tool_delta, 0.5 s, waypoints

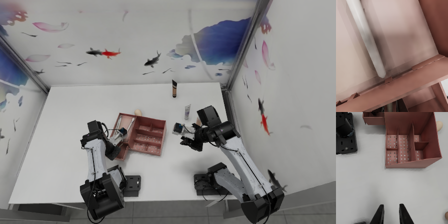R 51 784 327, -63 77 13, 19 0 98, 21. L -281 920 329, 12 98 16, 78 0 -62, 16. Camera 990, -2 85 52, 100 2 0

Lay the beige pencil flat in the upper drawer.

R500500500500500500501 L495504458500497499499
